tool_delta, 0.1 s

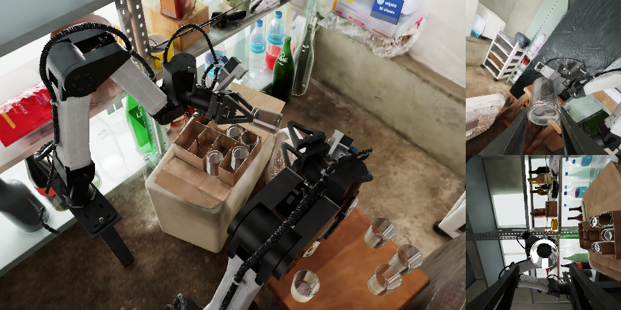R 127 671 499, -49 1 87, -4 100 -3, 75. L 45 671 560, 91 1 -41, -32 -63 -71, 46. Camera 960, 0 83 56, 100 0 0

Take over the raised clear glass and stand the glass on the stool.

R493503504500496499501 L500500500500500500454
